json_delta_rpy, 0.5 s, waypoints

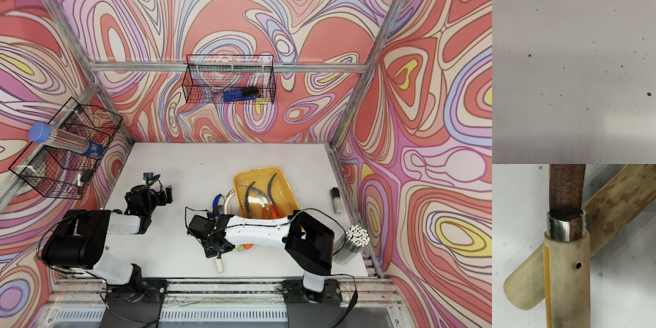R 131 32 71, 13 17 -98, 34 -93 -12, 43. L 383 307 85, 89 4 -45, 4 -100 0, 93. Camera -139 -72 883, 64 0 -77, 0 -100 0

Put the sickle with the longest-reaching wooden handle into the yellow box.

{"right": {"position": {"x": 6.7, "y": 12.2, "z": -43.2}, "rotation": {"roll": 2.2, "pitch": 0.7, "yaw": 0.6}, "grip": 0.48}, "left": {"position": {"x": 0.0, "y": 0.0, "z": 0.1}}}
